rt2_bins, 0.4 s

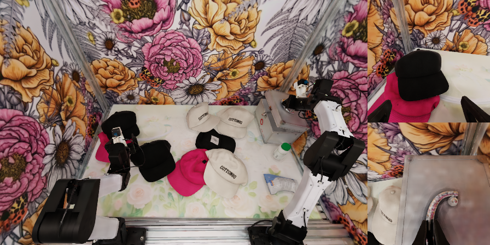R 559 -482 214, 74 12 -67, -6 -97 -24, 11. L 386 350 147, 93 29 -22, 30 -95 -2, 93. Camera -61 58 795, 64 -1 -76, -1 -100 0

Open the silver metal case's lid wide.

0 128 128 128 128 128 128 255 128 128 128 128 128 128 0
